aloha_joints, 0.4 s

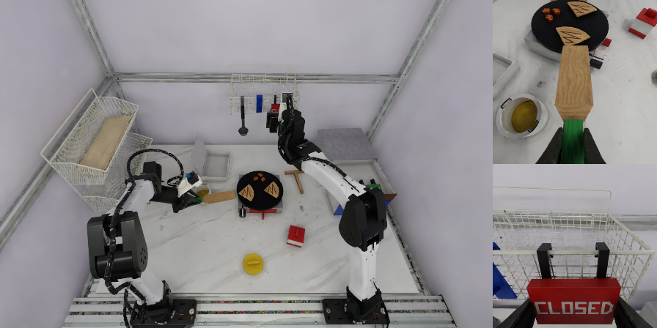R joints 27 118 109 4 26 1, 588 -84 353, 100 1 -9, 2 -100 3, 74. L joints 9 95 66 -50 50 70, 340 227 136, 24 -73 -64, -93 -36 7, 17. Camera -126 54 890, 65 -1 -76, 0 -100 1
[0.163, 1.661, 1.159, -0.872, 0.866, 1.222, 0.19, 0.472, 2.063, 1.896, 0.064, 0.456, 0.022, 0.80]

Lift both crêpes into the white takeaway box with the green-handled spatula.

[0.168, 1.648, 1.179, -0.855, 0.889, 1.253, 0.00, 0.472, 2.063, 1.896, 0.064, 0.456, 0.022, 0.68]
